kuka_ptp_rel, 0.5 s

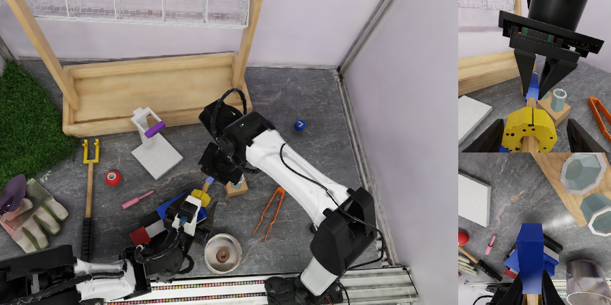R joints 36 105 90 -68 -13 62, 281 -62 135, -2 26 -97, -46 -86 -22, 18. L joints -76 98 27 65 -48 -5, 216 -31 140, 88 -46 -11, -46 -89 1, 64. Camera 5 -6 865, 42 -13 -90, -6 -99 11

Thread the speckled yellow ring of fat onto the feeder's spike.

R: PTP_REL {A1 0.00, A2 0.00, A3 0.00, A4 0.06, A5 0.00, A6 0.00}
R: GRIP(0.0)
L: PTP_REL {A1 -11.02, A2 -9.98, A3 -6.05, A4 -7.13, A5 -10.71, A6 -4.17}
L: GRIP(64.2)
